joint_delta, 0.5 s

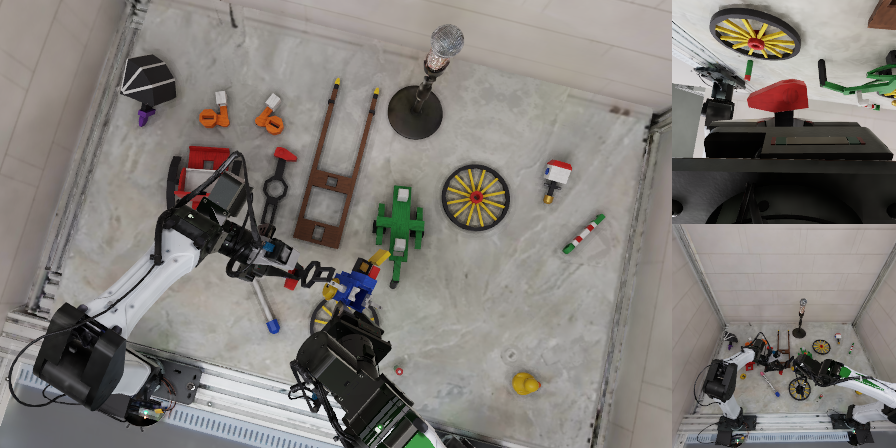R joints 61 79 74 -55 23 -105, 218 -41 223, 56 21 -80, -21 -90 -39, 32. L joints -16 99 61 -41 64 68, 262 69 142, -19 -88 -43, 98 -14 -15, 15. Camera 236 -15 1139, 13 3 -99, 24 -97 0

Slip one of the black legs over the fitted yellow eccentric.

R500500500500500500488 L501492490510531506485
